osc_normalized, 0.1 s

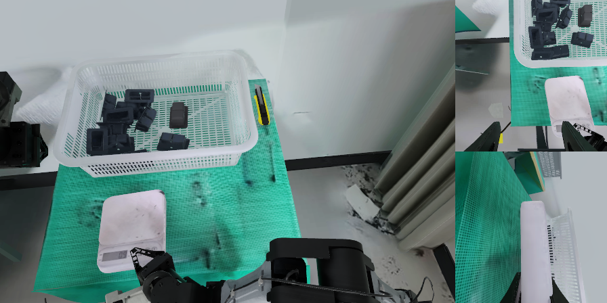R 163 204 73, 69 68 -25, 31 3 95, 23. L 277 353 318, 46 0 -89, 0 -100 0, 65. Camera -86 29 815, 56 -4 -83, -7 -100 0

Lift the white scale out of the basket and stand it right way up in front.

[0.002, -0.002, -0.002, 0.000, 0.000, 0.000, 0.86, 0.000, 0.000, 0.000, 0.000, 0.000, 0.000, -0.42]
